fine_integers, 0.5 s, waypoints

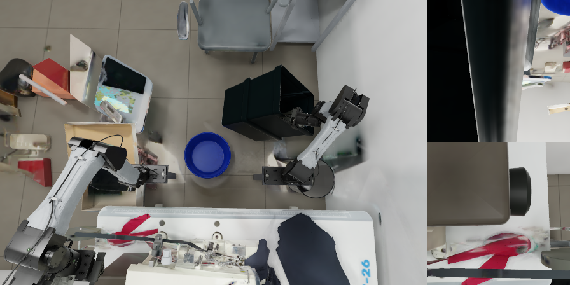R 272 -361 1032, 48 -2 -88, -2 -100 2, 92. L -314 352 555, -28 -75 -60, 95 -29 -8, 15. Camera 18 -6 1705, -16 0 -99, -2 100 0
27221,-36143,103230,30248,-242,7708,9220,-31382,35171,55469,19433,15051,-10366,1526

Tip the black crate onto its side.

27217,-36135,103251,30246,-238,7719,9220,-27260,38201,51822,19253,14848,-9662,0
